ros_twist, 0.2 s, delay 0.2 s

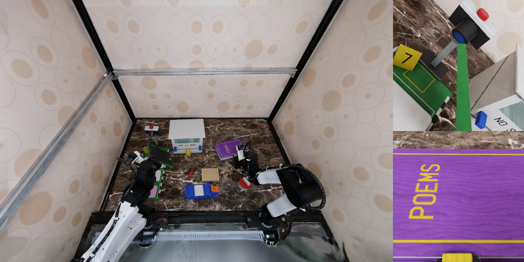R 354 -205 49, 81 20 -55, 24 -97 0, 20. L 261 291 205, 92 14 -37, 35 -71 61, 9. Camera -130 60 887, 64 -1 -76, -1 -100 0

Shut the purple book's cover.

right_twist: {linear: {x: -0.004, y: 0.001, z: -0.003}, angular: {x: 0.00, y: 0.00, z: 0.00}}
right_gripper: {position: 0.017}
left_twist: {linear: {x: 0.000, y: 0.000, z: 0.000}, angular: {x: 0.00, y: 0.00, z: 0.00}}
left_gripper: {position: 0.001}
